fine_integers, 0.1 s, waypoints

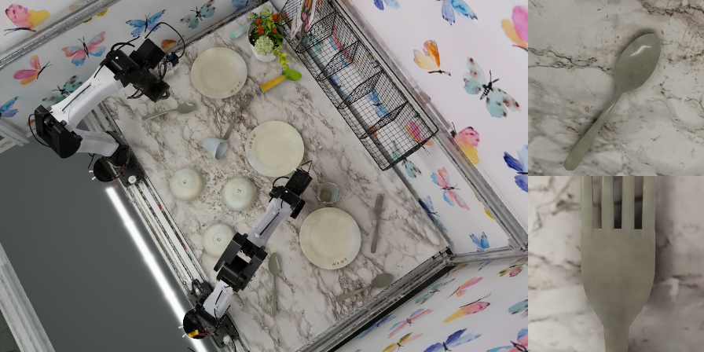R 398 -139 19, 14 6 -99, 42 -91 0, 9. L 238 362 189, 24 5 -97, 21 -98 0, 43. Camera 197 -303 1445, 13 20 -97, 84 -54 0
39804,-13915,1935,-30306,-6625,-2289,879,23823,36225,18884,-30793,-3354,-3754,4253

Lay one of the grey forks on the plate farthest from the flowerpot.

39919,-13882,6408,-30263,-6633,-2390,0,23830,36219,18865,-30738,-3371,-3770,4358
